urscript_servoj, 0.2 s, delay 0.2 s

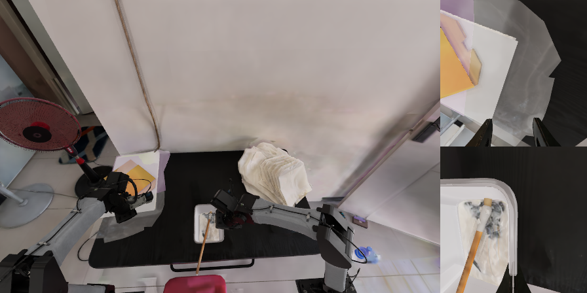R joints 57 111 84 -43 0 59, 241 -15 94, 18 30 -94, -1 -95 -30, 3. L joints -6 84 61 -52 -3 60, 305 365 123, 27 3 -96, -87 -41 -26, 44. Camera -74 16 894, 69 -5 -73, -6 -100 1
servoj([1.0000, 1.9392, 1.4709, -0.7469, -0.0077, 1.0316]) # right
rq_move(247) # right
servoj([-0.1108, 1.4636, 1.0708, -0.9068, -0.0546, 1.0405]) # left
rq_move(134) # left

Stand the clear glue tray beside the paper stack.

servoj([1.1231, 2.3610, 2.0852, -0.9544, 0.0609, 1.1392]) # right
rq_move(255) # right
servoj([-0.2010, 1.4308, 1.1583, -1.1539, -0.0798, 0.4014]) # left
rq_move(172) # left
